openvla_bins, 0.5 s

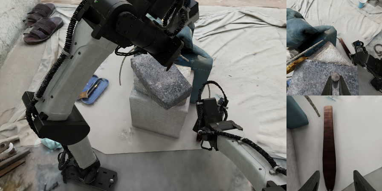R 256 120 768, 31 7 95, 86 41 -31, 55. L 83 -112 526, 56 10 82, 58 66 -47, 11. Camera 782, -1 -57 -82

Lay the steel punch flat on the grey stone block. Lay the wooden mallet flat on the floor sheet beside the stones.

128 128 128 128 128 128 153 122 140 137 120 117 135 21
